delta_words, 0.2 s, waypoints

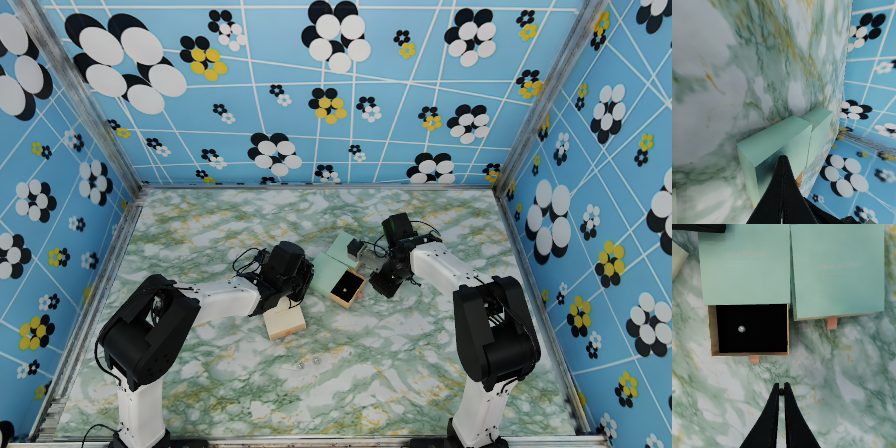R 108 850 460, -30 93 20, 57 1 82, 6. L -62 858 499, 38 68 63, 37 -73 57, 0. Camera 905, 1 80 61, 100 -1 0

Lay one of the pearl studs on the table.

R right 1 down 29 tipaway 1 ccw 1 tipleft 1 close 3 L left 2 down 5 near 3 tipnear 1 tipleft 1
